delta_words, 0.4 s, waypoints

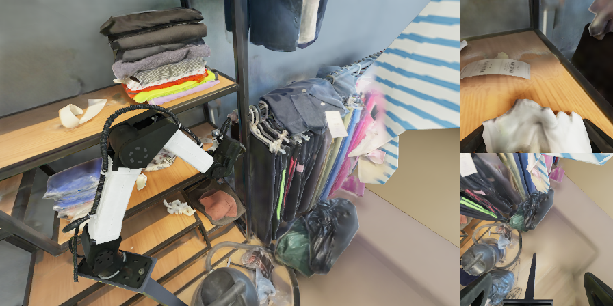R 519 245 255, 9 89 45, 97 1 -22, 94. L -98 535 592, -21 38 90, 97 1 22, 92. Camera 840, -6 68 73, 100 9 0

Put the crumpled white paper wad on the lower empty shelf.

R right 0 L right 1 down 2 away 1 tipaway 0 close 19
